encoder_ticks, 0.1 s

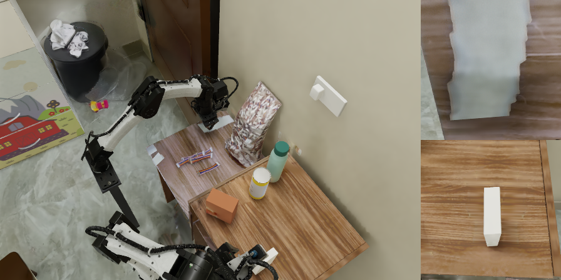R joints -60 74 91 -81 -39 -52, 220 -416 401, 71 3 -70, 4 -100 0, 94. L joints -1 146 121 -63 -1 2, 495 247 62, 4 1 -100, -5 -100 -1, 78. Camera 46 -520 1285, 28 46 -84, 85 -52 0
1369,2893,3080,1127,1603,1453,94,2039,3708,3426,1330,2042,2075,78

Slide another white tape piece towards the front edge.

1369,2893,3080,1127,1603,1453,94,2043,3742,3449,1310,2042,2057,78
